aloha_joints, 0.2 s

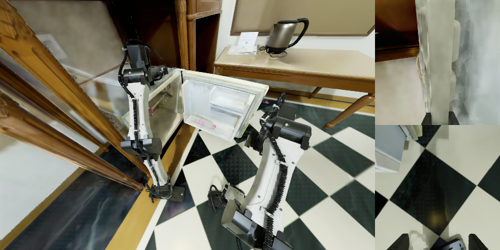R joints -27 63 83 -86 0 0, 187 -261 280, 37 -18 -91, -44 -90 0, 56. L joints 12 105 139 -54 -15 85, 458 308 490, 84 44 -32, -29 -15 -95, 15. Camera -91 -4 722, 65 12 -75, 12 -99 -6
[0.202, 1.824, 2.431, -0.944, -0.258, 1.484, 0.16, -0.471, 1.100, 1.451, -1.501, -0.003, -0.007, 0.59]

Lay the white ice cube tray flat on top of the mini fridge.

[0.210, 1.839, 2.451, -0.921, -0.256, 1.492, 0.00, -0.471, 1.100, 1.451, -1.501, -0.003, -0.007, 0.59]
